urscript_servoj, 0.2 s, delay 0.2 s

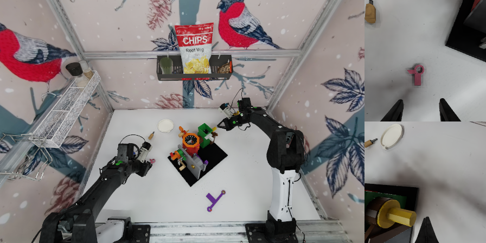R joints 4 130 109 -44 -39 -25, 516 -161 90, 27 66 -71, 67 -65 -36, 0. L joints -3 71 35 -22 16 22, 291 248 69, 49 -29 -82, -50 -87 2, 46. Camera -51 62 798, 65 0 -76, -1 -100 -1
servoj([0.0717, 2.2739, 1.9009, -0.7719, -0.6739, -0.4422]) # right
rq_move(255) # right
servoj([-0.0440, 1.2359, 0.6152, -0.3925, 0.2739, 0.3890]) # left
rq_move(122) # left

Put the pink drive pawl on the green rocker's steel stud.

servoj([-0.0120, 1.3032, 0.6477, -0.4203, 0.2521, 0.4102]) # left
rq_move(121) # left
